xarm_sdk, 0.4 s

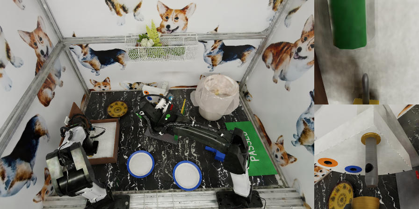R 376 70 268, 89 -1 -45, -29 -78 -56, 24. L 230 425 61, -1 12 -99, 1 -99 -12, 20. Camera -128 69 894, 63 -1 -77, -3 -100 -1
right.set_servo_cartesian([375.6, 70.3, 268.1, -128.8, -44.3, -61.3])
right.set_gripper_position(225)
left.set_servo_cartesian([230.5, 424.6, 61.4, -173.1, 0.3, 0.7])
left.set_gripper_position(187)

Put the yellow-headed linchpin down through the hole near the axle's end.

right.set_servo_cartesian([378.2, 61.2, 269.7, -128.2, -47.2, -63.6])
right.set_gripper_position(0)
left.set_servo_cartesian([233.6, 426.6, 69.6, -172.6, -0.6, 0.7])
left.set_gripper_position(0)
